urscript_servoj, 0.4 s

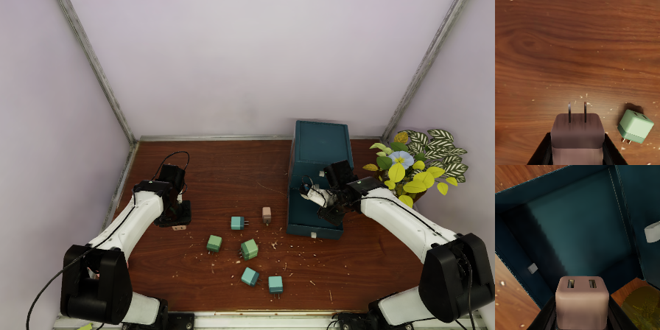R joints 18 85 61 -47 4 -41, 318 -204 120, 35 5 -94, 81 -52 28, 40. L joints -9 83 60 -55 -3 -13, 283 275 109, 21 2 -98, 11 -99 0, 40. Camera -122 48 893, 63 1 -78, 1 -100 0
servoj([0.3225, 1.4773, 1.0728, -0.8182, 0.0693, -0.7140]) # right
rq_move(151) # right
servoj([-0.1649, 1.4433, 1.0470, -0.9546, -0.0570, -0.2352]) # left
rq_move(151) # left

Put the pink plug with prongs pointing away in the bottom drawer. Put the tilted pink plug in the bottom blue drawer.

servoj([0.2386, 1.5339, 1.1239, -0.7123, 0.0014, -0.8856]) # right
rq_move(190) # right
rq_move(189) # left
